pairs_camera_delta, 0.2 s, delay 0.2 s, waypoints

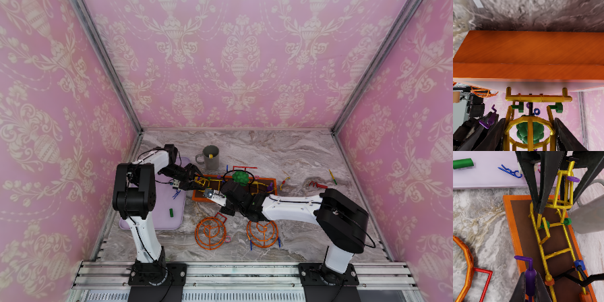R -26 194 853, -52 3 85, 31 -92 23, 10. L -111 140 906, 78 43 46, 6 -77 63, 51. Camera 882, 0 -63 -78

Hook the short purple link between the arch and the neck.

R: position x=+0 y=+0 z=+0 rotation rx=+0.0 ry=-0.1 rz=+0.1 grip=-10 | L: position x=-1 y=-8 z=+5 rotation rx=+0.0 ry=+0.0 rz=+0.4 grip=-41
